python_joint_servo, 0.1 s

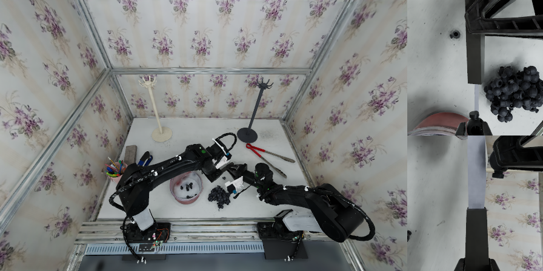R joints 30 76 13 46 -22 -94, 264 -79 124, 59 77 -25, 18 18 97, 18. L joints -54 95 80 -56 0 1, 218 2 145, 19 -25 -95, -81 -58 -1, 14. Camera -159 62 874, 65 -1 -76, -1 -100 1
right.servo_j([0.516, 1.318, 0.235, 0.796, -0.380, -1.633])
right.gripper.move(0.018)
left.servo_j([-0.942, 1.662, 1.393, -0.978, 0.003, 0.011])
left.gripper.move(0.014)

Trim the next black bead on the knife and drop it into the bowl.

right.gripper.move(0.012)
left.servo_j([-0.937, 1.572, 1.267, -0.948, 0.008, 0.026])
left.gripper.move(0.010)
